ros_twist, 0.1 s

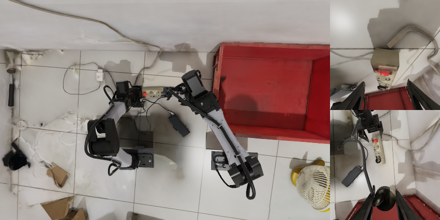R 355 8 293, 12 47 -88, 99 -16 6, 35. L 341 229 73, 18 -32 -93, 98 6 17, 73. Camera 349 -30 1201, -8 12 -99, 0 -99 -12

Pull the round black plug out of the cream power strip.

right_twist: {linear: {x: 0.014, y: -0.038, z: 0.026}, angular: {x: -0.04, y: 0.01, z: -0.28}}
right_gripper: {position: 0.000}
left_twist: {linear: {x: 0.001, y: 0.048, z: 0.075}, angular: {x: 0.08, y: -0.09, z: -0.07}}
left_gripper: {position: 0.074}
